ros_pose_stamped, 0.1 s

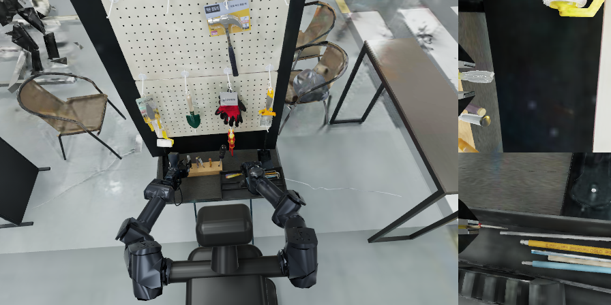R 596 -120 65, 34 13 -93, -92 -13 -36, 4. L 644 196 143, 82 -27 -50, -24 -96 12, 27. Camera -159 -25 1448, 55 -1 -84, -6 -100 -3
right_pose: {position: {x: 0.5963, y: -0.1201, z: 0.0646}, orientation: {x: -0.748, y: 0.637, z: -0.088, w: 0.165}}
right_gripper: {position: 0.0039}
left_pose: {position: {x: 0.6443, y: 0.1961, z: 0.1429}, orientation: {x: 0.862, y: -0.076, z: 0.488, w: 0.115}}
left_gripper: {position: 0.0267}

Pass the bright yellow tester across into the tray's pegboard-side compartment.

right_pose: {position: {x: 0.5990, y: -0.1210, z: 0.0594}, orientation: {x: -0.749, y: 0.636, z: -0.091, w: 0.161}}
right_gripper: {position: 0.0000}
left_pose: {position: {x: 0.6475, y: 0.1964, z: 0.1374}, orientation: {x: 0.864, y: -0.078, z: 0.486, w: 0.106}}
left_gripper: {position: 0.0283}
